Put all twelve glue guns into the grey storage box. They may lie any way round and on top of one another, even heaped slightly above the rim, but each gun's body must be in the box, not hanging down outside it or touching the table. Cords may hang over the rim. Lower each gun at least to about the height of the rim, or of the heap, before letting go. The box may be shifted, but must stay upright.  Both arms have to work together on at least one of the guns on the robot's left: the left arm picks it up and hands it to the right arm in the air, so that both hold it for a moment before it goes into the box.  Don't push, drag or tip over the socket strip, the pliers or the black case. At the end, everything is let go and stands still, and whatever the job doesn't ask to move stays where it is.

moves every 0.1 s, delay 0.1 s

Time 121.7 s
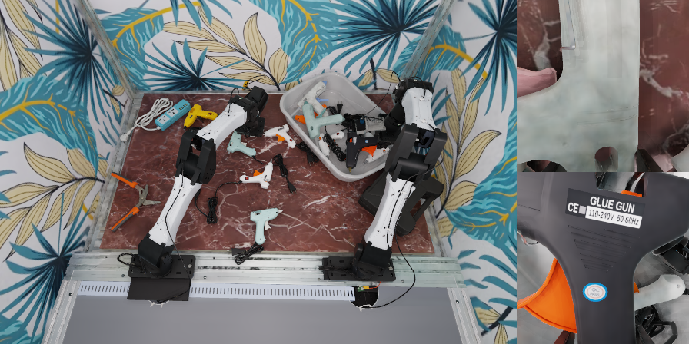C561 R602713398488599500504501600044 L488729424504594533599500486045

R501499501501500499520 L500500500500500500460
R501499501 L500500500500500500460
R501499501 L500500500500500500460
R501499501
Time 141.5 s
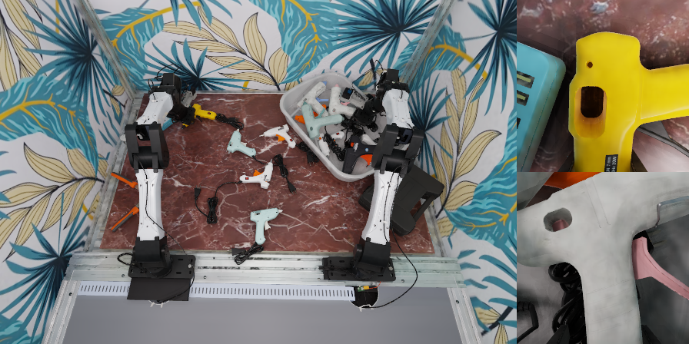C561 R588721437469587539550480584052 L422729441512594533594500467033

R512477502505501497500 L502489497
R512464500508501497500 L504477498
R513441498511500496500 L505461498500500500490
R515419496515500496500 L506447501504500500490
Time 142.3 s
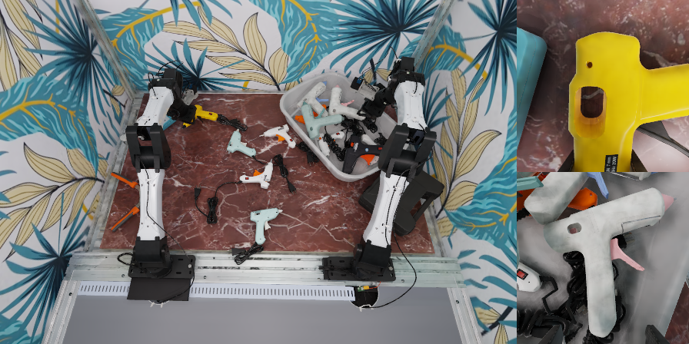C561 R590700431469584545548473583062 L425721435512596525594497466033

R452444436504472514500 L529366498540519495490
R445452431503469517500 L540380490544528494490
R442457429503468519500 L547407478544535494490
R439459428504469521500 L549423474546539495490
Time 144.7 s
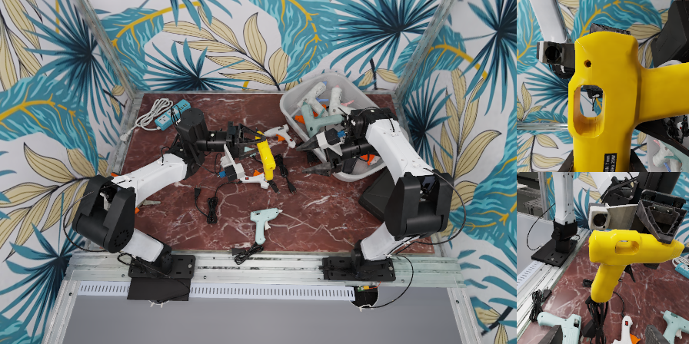C561 R523662349403520485482483597062 L502656358600501494500600503033

L506458481531508488490
L499459489524504490490
L497463494518501491490
L496466496515500492490
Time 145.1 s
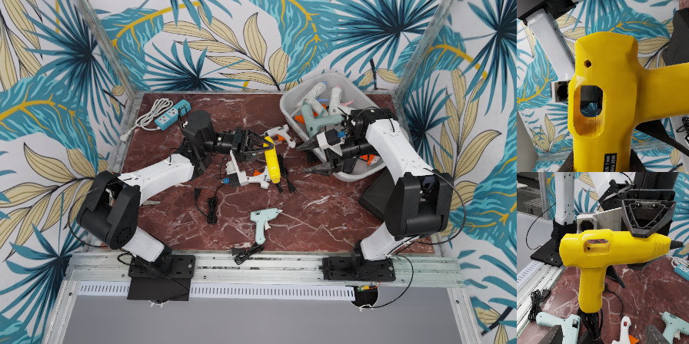C561 R523662349403520485482482597062 L506654353599498484506598521033

L496468496513500492490
L496468496513500493490
L496471496511500494490
L497477496509500495490
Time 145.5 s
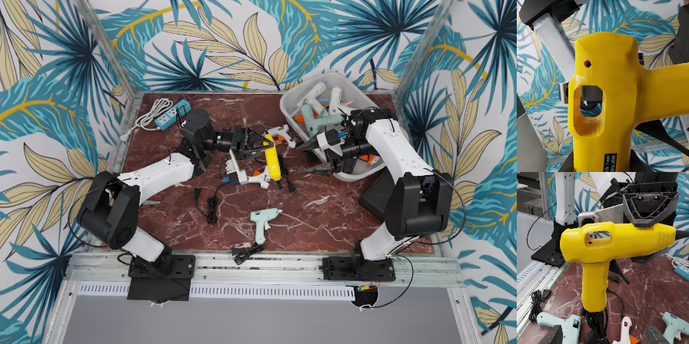C561 R523662349403519485481482597062 L506650352598496483509596526033

L497485495506500497490
L498492497503500498490
L499497499
hold
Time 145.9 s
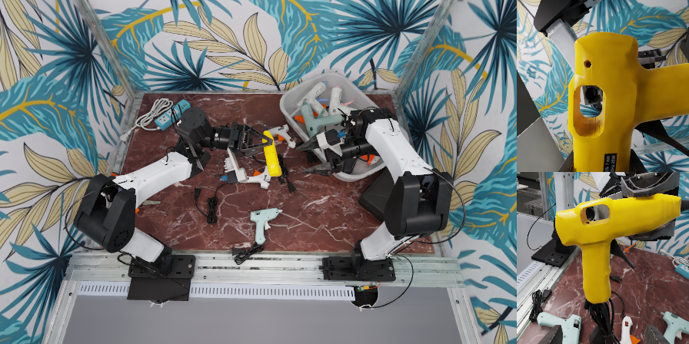C561 R523662349403519485481483597062 L505645351598493481513593533033

hold
hold
hold
hold
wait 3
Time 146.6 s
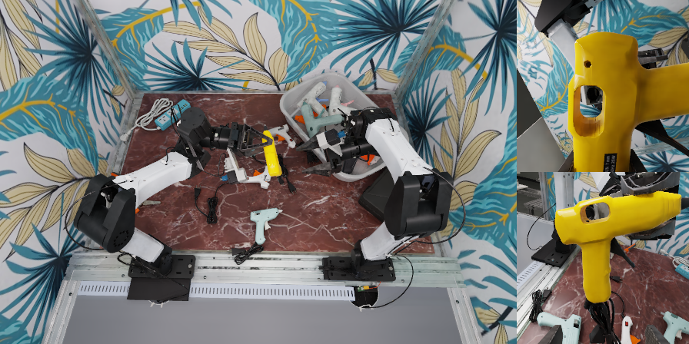C561 R523662349403519485481483597062 L505645351598493481513593533033

hold
R496503499501500499500
R492506497
R484509494
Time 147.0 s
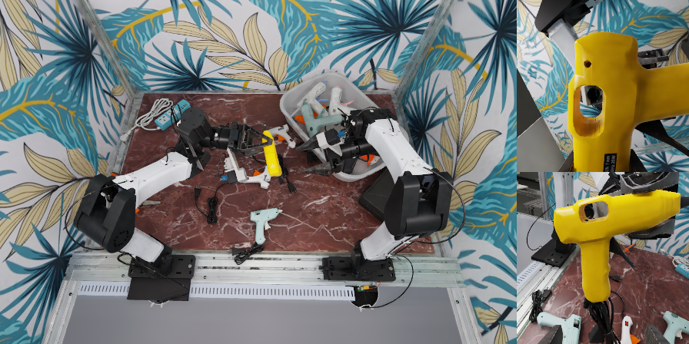C561 R522663349403520485482484597062 L505645351598493481513594533033

R478507491503500499500
R473502492505500499500
R471499497505501500500
R470499503505503500500
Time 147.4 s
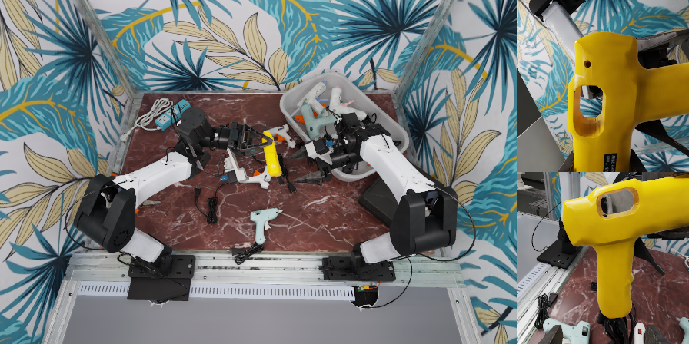C561 R516667343404520482479486597062 L505645351598493481513594533033

R469499506504504500500
R473497509505504501500
R476494509505504502500
R485493510506504503500
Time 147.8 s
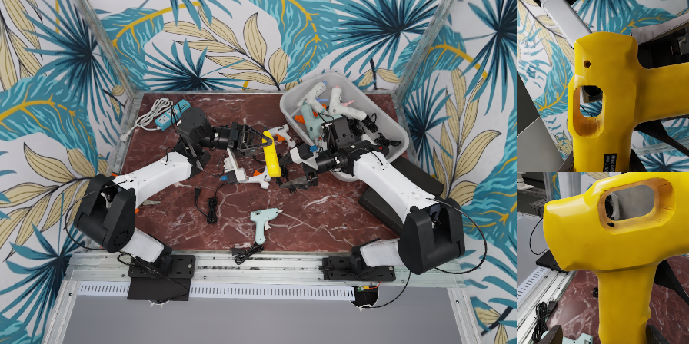C561 R507669341404521481478488597062 L505646351598493481513594532033

R492491509506504503500
R496489507507503503460
R497490504507502502460
R498492503507502502460
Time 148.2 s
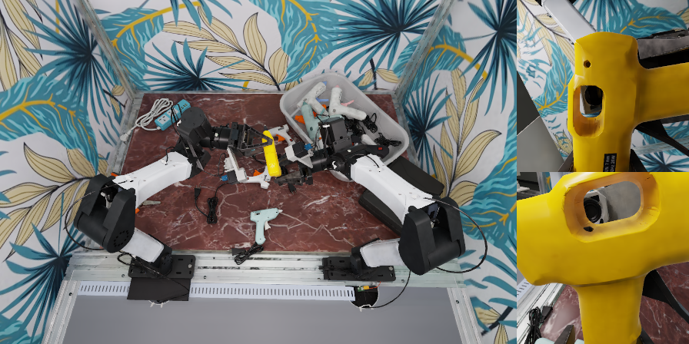C561 R505669343404521483480488597039 L505645351598493481513594531033

R498492501505501502468 L499500502
R498492501505501502468 L499500502
R499492501505501502468 L499500503
R499493501504500502490 L500500503
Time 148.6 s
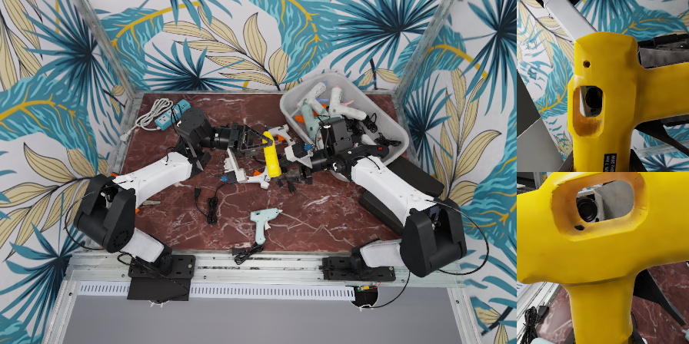C561 R505669343403521485482486597033 L505645350598493480513594532033

R499494501504500502490 L500501503
R499494501503499502490 L500502503
R499494500503499502490 L500502503
R500495500503499502490 L500502503
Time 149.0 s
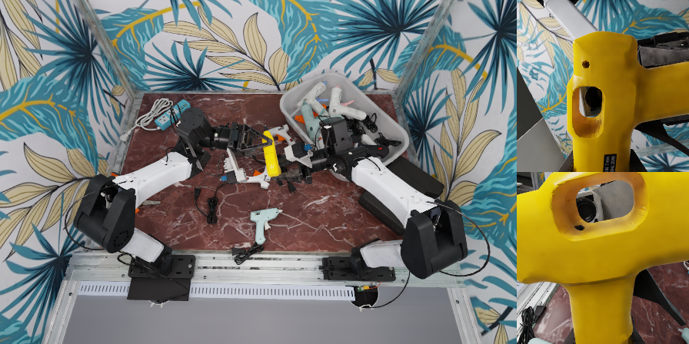C561 R504669344403521486483485597033 L505645350598493480514593533033

R500495500503499502490 L500502503
R500495499502499502490 L501502502
R500495499 L501502502
R500495499 L501502502
R500496499 L501502502
R500496499 L501502502
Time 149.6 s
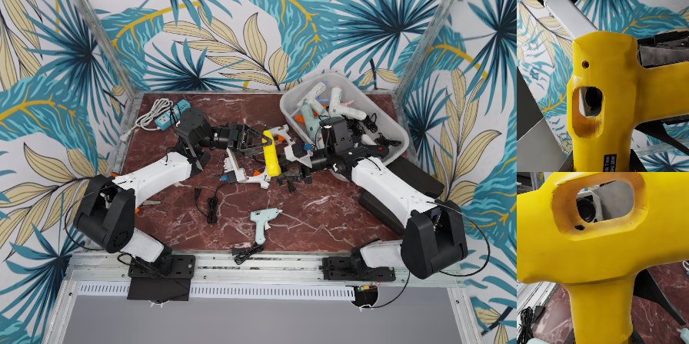C561 R504668344403521486483485597033 L505645350598492481514593534033

R500496499 L500502502
R500497499 L500503502
R500497499 L501503502
R500497499 L501503501
R500497499 L500503501
R500497499 L500503501
R500497499 L500503501
R500497498 L500503501
R500497498 L500503501
R501497498 L500503501498500501526
R502497498 L500503501499500501526
R502497498 L487504503498500500523
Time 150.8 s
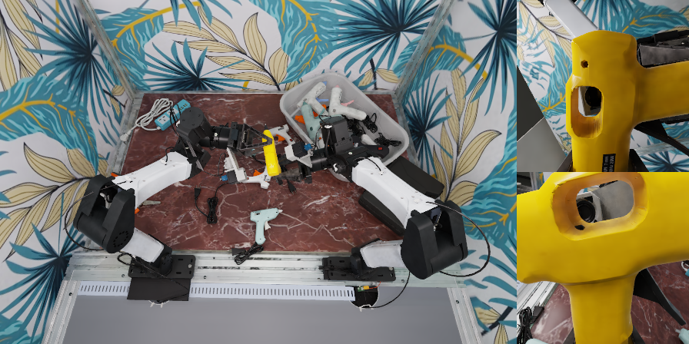C561 R504667344403520486482482597033 L505644351598492482513593534046

R501504501 L474504501
R507503502498500497490 L460504509493500500534
R512502503498500497490 L454502512487499502534
R518501515495505493490 L462496516477496502518
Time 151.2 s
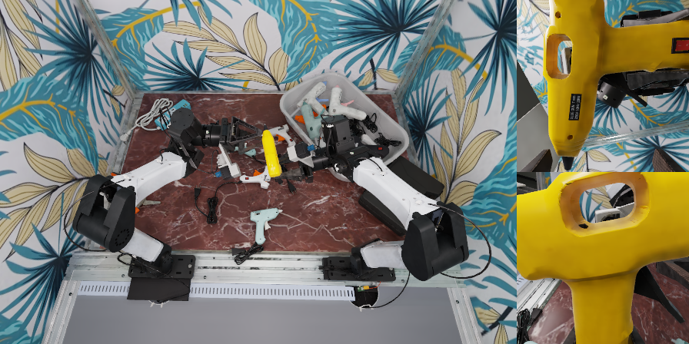C561 R505664343403517484480476595033 L497646358599491492511595529082

R522509526489511486490 L475488515471495501500
R522515546483519476490 L483487516465492500500
R521520561478524468490 L484485521462488499500
R528528569475531461490 L483483523462485497500
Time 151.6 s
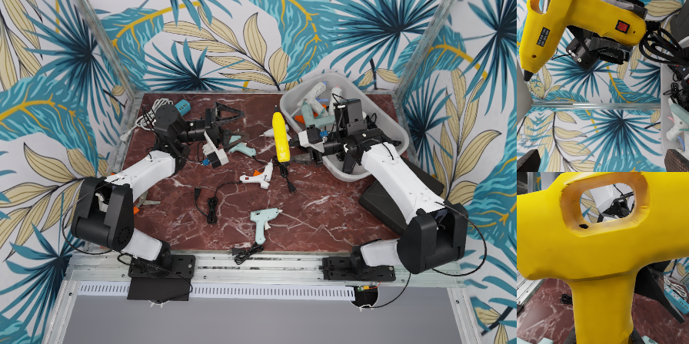C561 R510654353402519492486468594033 L487648369599493510507600497091

R537535569472535457490 L481486523461483497500
R550541562470537455490 L478492521461482496500
R559544556468538454490 L476495520461481495500
R568547544467538455490 L474498516461480494500
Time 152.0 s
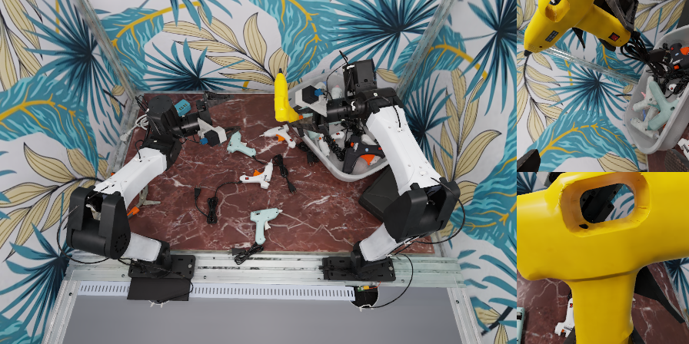C561 R517648376411542517505474596033 L480648381594502535514590459091

R574549533467538456490 L473499512462480494500
R568551517468533462490 L470501506463479493500
R559550505470527467490 L468501502464478493500
R543549495473520475490 L467504496465476492500
